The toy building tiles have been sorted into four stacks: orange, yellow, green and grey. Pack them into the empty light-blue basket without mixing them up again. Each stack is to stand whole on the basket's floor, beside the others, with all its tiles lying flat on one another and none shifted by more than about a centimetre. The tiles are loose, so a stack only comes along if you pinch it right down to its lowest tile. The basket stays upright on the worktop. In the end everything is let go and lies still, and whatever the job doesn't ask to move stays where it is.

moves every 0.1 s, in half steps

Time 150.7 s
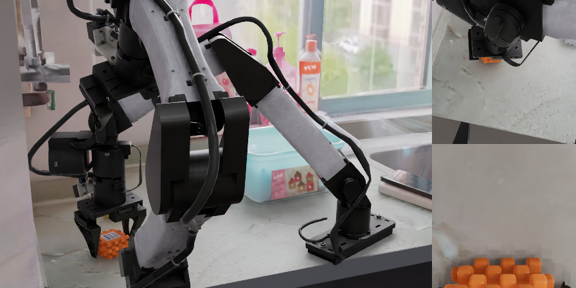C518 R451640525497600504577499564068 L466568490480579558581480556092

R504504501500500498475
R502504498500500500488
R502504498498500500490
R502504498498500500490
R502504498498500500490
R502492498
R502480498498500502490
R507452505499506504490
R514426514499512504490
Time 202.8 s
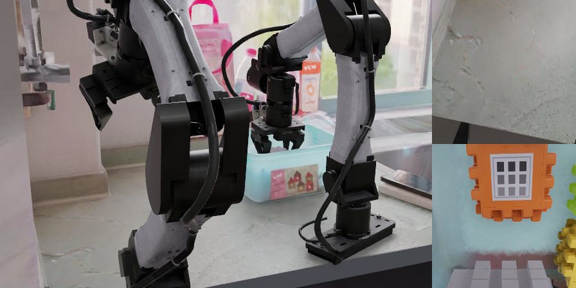C518 R531625595497600505591501542055 L466568490480579558581480556092

R498514498502498500490
R498516498
R501518496
R498516498500500502490
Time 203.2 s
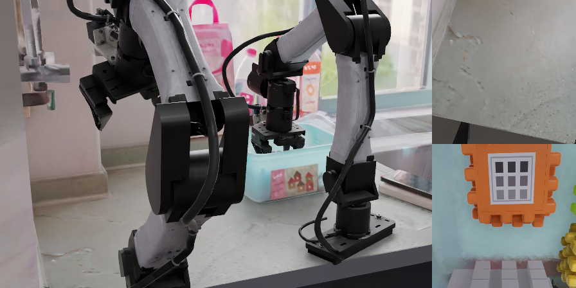C518 R531628595496600506591501542055 L466568490480579558581480556092

R498516498
R498516498500500500490
R498510498
R498506498
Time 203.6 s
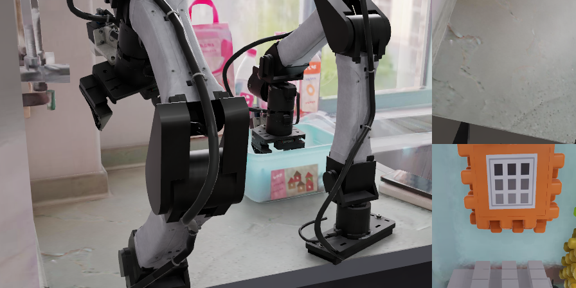C518 R531630595496600507591501542055 L466568490480579558581480556092

R498504498
R498504498
R498504498
R498502498
R498502498
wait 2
R498514498496500499490
R500524498492500497490
R501532496488498496490
R501536494489498494490
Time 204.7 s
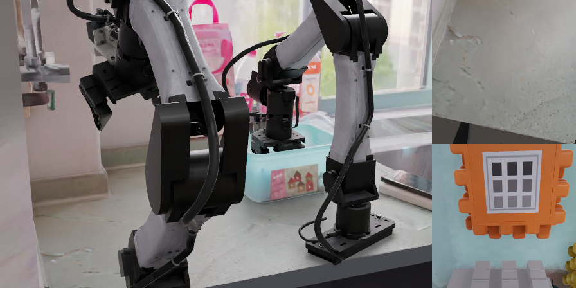C518 R531632594497600504591501541055 L466568490480579558581480556092

R498534498490498497490
R498530498490500497490
R501526494490500497490
R501522496492498497490
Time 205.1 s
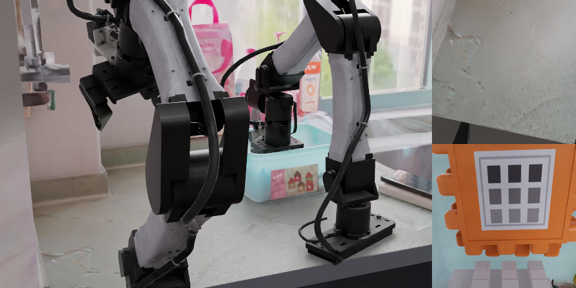C518 R532636594499600501591501541055 L466568490480579558581480556092

R498522500494498499490
R498520498494498499490
R499520496494500499490
R499518496494498499490
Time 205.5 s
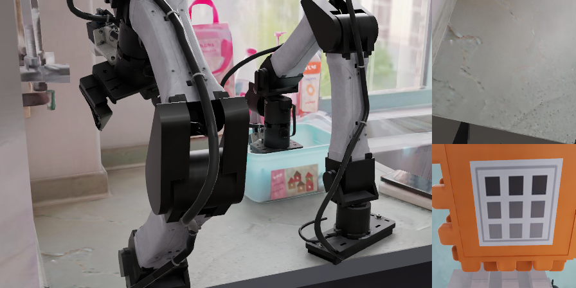C518 R531638595499600500591501541055 L466568490480579558581480556092

R498516498
R498512498
R498510500
R496506499
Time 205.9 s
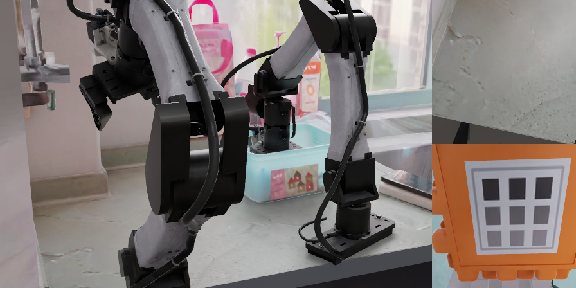C518 R531639594500600499591501541055 L466568490480579558581480556092

R496506499
R496506499
R498506500
R498504502
R496502501
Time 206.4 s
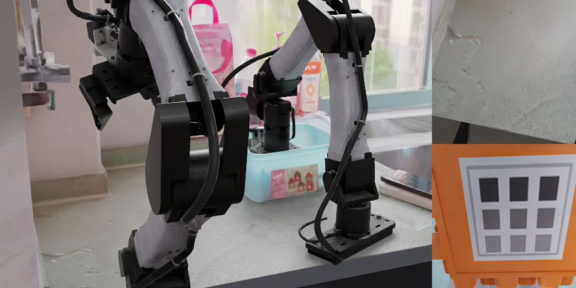C518 R532640594500600498591501541055 L466568490480579558581480556092

R495500503
R497498504
R497498504
R497498504
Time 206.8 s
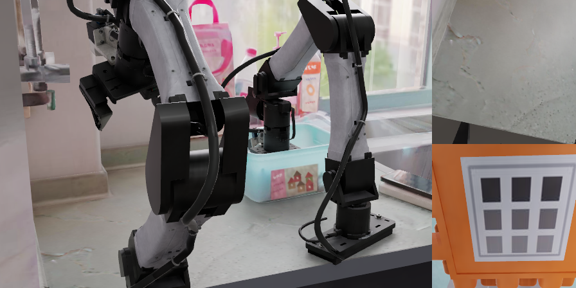C518 R532640594500600498591501542055 L466568490480579558581480556092

R497498504
R497498504
R498498502
hold
hold
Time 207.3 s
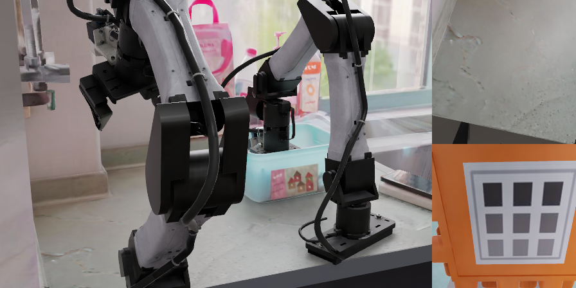C518 R532640594500600498591501542055 L466568490480579558581480556092

R498498502502502500514
R498498502502502500509
R498498502502502500505
R500500500
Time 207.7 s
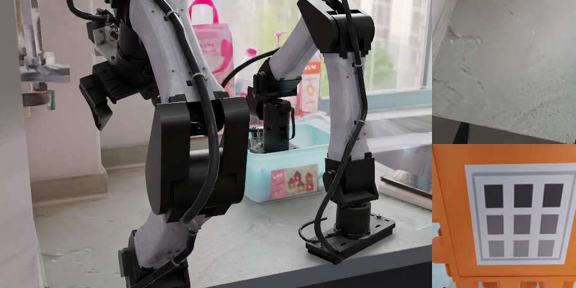C518 R531640594500600498591501542064 L466568490480579558581480556092

hold
hold
hold
R502484498504502503500
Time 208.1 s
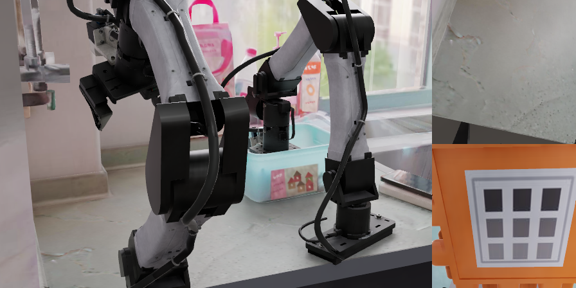C518 R531640595500600498591501542063 L466568490480579558581480556092

R502468498508500503500
R500442500515500508500
R500424500521500509500
R500412500526500514500
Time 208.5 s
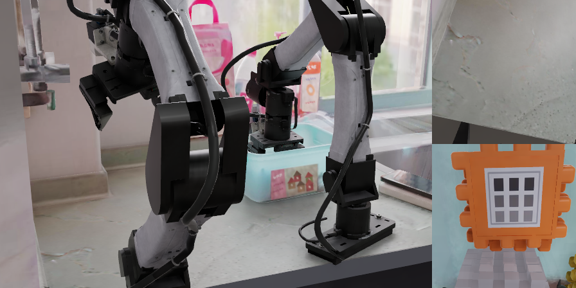C518 R531631596495600508591501542063 L466568490480579558581480556092

R499408504530500514500
R499402504521500511500
R500398502511500506500
R507394511508500503500
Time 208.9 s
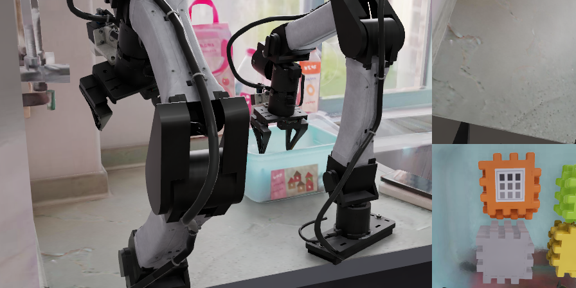C518 R531615596491598517591501542063 L466568490480579558581480556092

R516390516508500503500
R536408515506500503528
R549426513506496501528
R541454508504494501514
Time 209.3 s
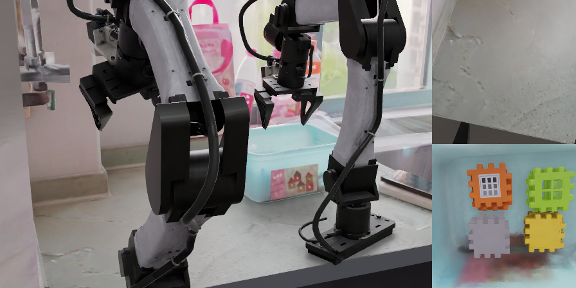C518 R536603598491598518592501538090 L466568490480579558581480556092

R526470504504490501500
R516478500502490500500
R516480498502492500500
R516480500502494500500
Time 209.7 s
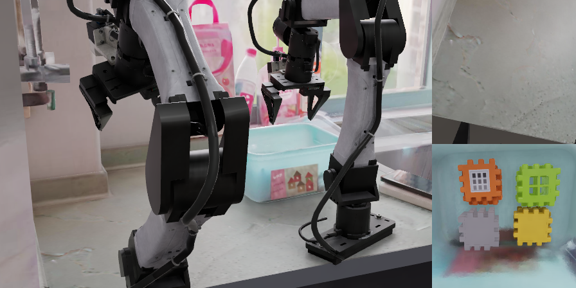C518 R540600599491598518592501540091 L466568490480579558581480556092

R512484500502494500500
R506486499504494501500
R502488498
R502488498
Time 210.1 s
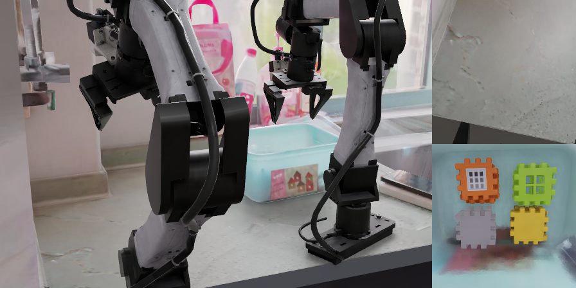C518 R541600599491598518591501541091 L466568490480579558581480556092

R502488498
R502488498
R502490498
R502492498
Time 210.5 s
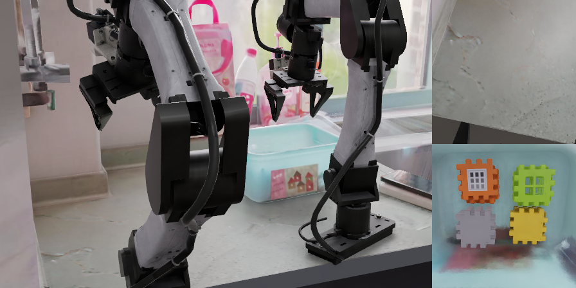C518 R541598599491598519591501542091 L466568490480579558581480556092

R500496498
hold
hold
hold
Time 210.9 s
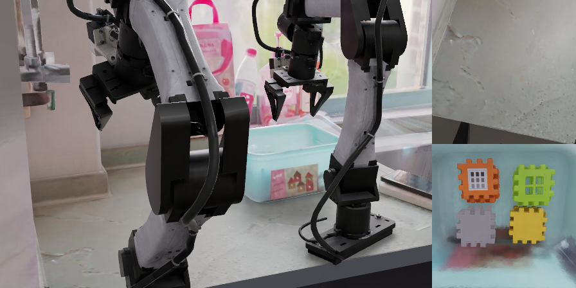C518 R541598599490598519591501542091 L466568490480579558581480556092

hold
hold
hold
hold
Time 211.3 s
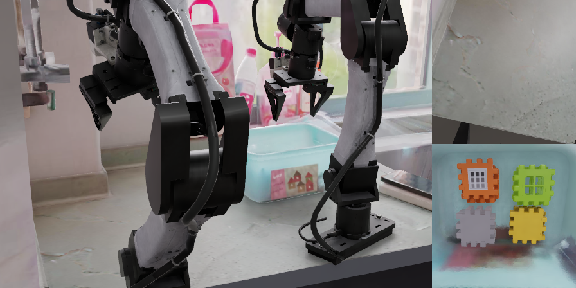C518 R541598599490598519591501542091 L466568490480579558581480556092

hold
hold
hold
hold
